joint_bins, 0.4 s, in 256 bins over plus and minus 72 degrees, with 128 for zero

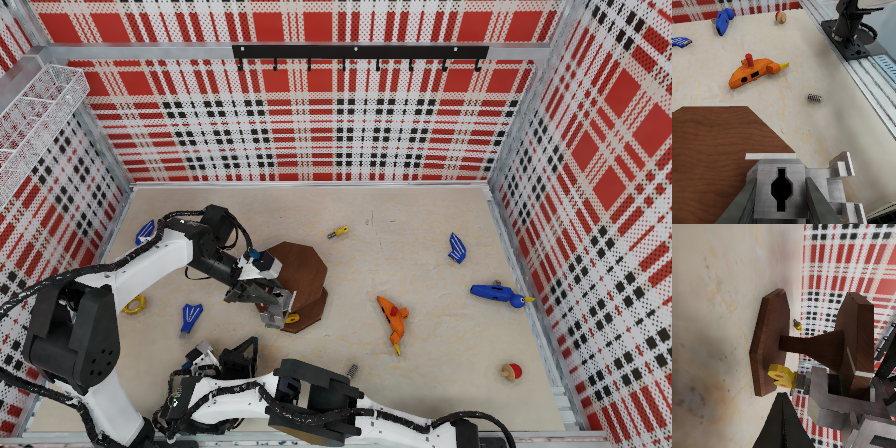R joints 83 151 119 -82 73 25, 219 112 53, 94 -24 -26, 25 -7 97, 0. L joints -20 103 76 -56 56 80, 280 57 154, -21 -81 -54, -97 24 1, 30. Camera -124 -61 876, 64 -1 -77, -1 -100 1

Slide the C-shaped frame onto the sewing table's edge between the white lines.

128 128 128 128 128 128 0 128 132 133 127 128 129 0
